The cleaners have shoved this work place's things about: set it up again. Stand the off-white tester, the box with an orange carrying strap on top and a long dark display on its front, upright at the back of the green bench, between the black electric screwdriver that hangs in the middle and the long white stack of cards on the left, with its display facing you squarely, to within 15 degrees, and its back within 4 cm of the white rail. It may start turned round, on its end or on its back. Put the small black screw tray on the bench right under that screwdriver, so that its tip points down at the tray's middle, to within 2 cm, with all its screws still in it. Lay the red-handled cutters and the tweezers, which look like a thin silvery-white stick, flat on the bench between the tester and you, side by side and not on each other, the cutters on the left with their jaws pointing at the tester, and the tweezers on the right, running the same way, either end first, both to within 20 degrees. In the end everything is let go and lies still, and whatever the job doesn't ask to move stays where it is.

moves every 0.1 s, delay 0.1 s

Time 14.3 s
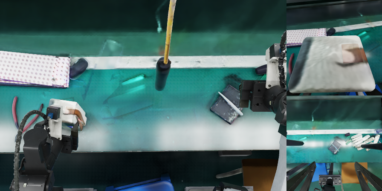C575 R567690307500587549600500500094 L434740295511565575599500485079

L499494504
L500493504503499500490
L500493504
L500494504
L499494504
L499494504
L499495503
L499495502
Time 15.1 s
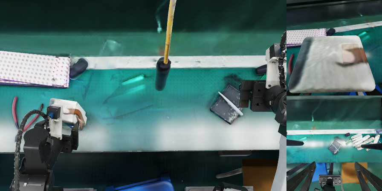C575 R567690307500587549600500500094 L434740296511565575599501485079

L499496502
L500496502
L500496502
R500500500500500500460 L500496502501500499514
R500500500500500500460 L500496502501500499514
R500500500500500500462 L500496502501500499513
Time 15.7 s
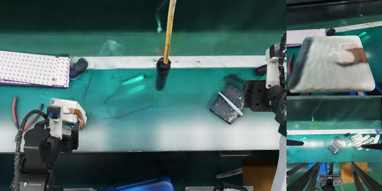C575 R567690307500587549600500500054 L434737298511561579599502485091

R500500500500500500482 L500508494496500500500
R500500500500500500491 L500519489491500500500
L500521488491501500500
L500521488491500500500
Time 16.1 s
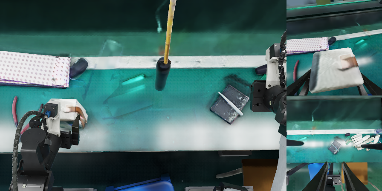C575 R567690307500587549600500500037 L434733299511557582599502485092

L500519489491501500500
R500504501500498500500 L499511485492500500500
R500509501500496500500 L498501482493500500500
R500513502500494500500 L497486479495501502500
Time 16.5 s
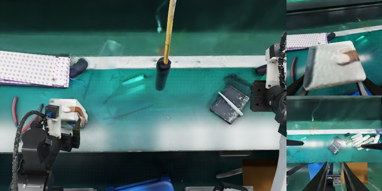C575 R567691307500588548600500501037 L435738295511564576599500485092

R500513503501493500500 L496471479497503503500
R499511504502492500500 L497467484495508508500
R498511504503491500500 L499476486492512512500
R498513504503490500500 L501488488487516515500
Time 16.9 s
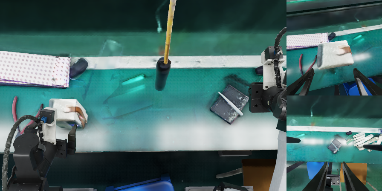C575 R567698308497590544600500506037 L433727291511565575598504482092

R498515505503489500500 L502492489486518517500
R498517506504488500500 L502490492487519518500
R498518506504488500500 L502487494489520519500
R498518506504487500500 L501488495489520520500
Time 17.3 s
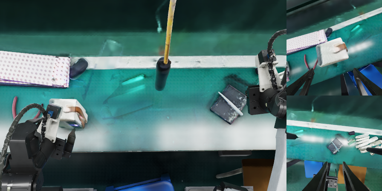C575 R567706308493590542599500515037 L435723290513577563593514465092

R498517507504487499500 L500488495489520520500
R497519508504487499500 L499489496489519521500
R497521508504487500500 L498489497490519521500
R498522508504487500500 L498490498490518521500
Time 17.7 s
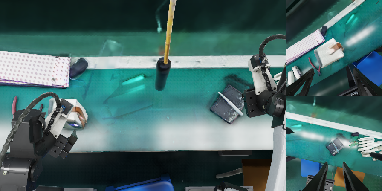C575 R567714310490591541597499526037 L436720290510586551581523446092

R499522508504487500500 L497491498489518521500
R498522508503487500500 L497491499489518521500
R498524508502487501500 L496491499489518521500
R498525508502487501500 L496492499489518521500
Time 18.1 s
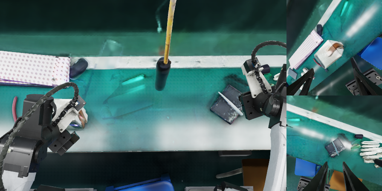C575 R567722311486591540593498536037 L438717292503592539565528429092

R498526508502487501500 L496493499489518521500
R498526508502487501500 L495494500488518521500
R498526508502487501500 L495494501488518521500
R498526507502487502500 L495496502488518521500
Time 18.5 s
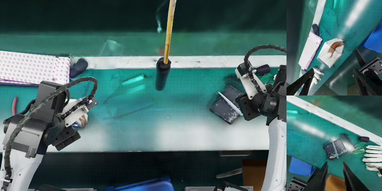C575 R568731313483591537589498546037 L439716294493596528546528416092

R497525506502487502500 L495497501488518521500
R497522506502488502500 L494497501488519521500
R496521505501488501500 L493497502488519521500
R497519504501489502500 L493498503487519521500
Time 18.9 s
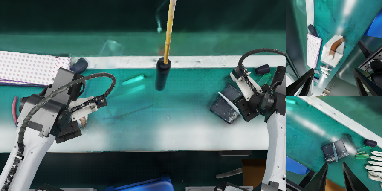C575 R568739314479591535584498555037 L440716297481596520526525407092

R497519503501490502500 L493499503487519522500
R496518502501490502500 L493500502487519522500
R496516502501491502500 L493501501488518521500
R496511501501493503500 L492499499490514517500
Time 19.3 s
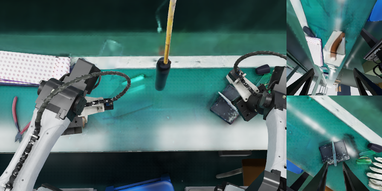C575 R568744315477592532579498562037 L441718299468594514506517402092

R496510500500494503500 L491498499491512515500
R496509500500495503500 L491498499492511514500
R495510499500495503500 L492498499492511513500
R495510498499495504500 L493501499492511513500
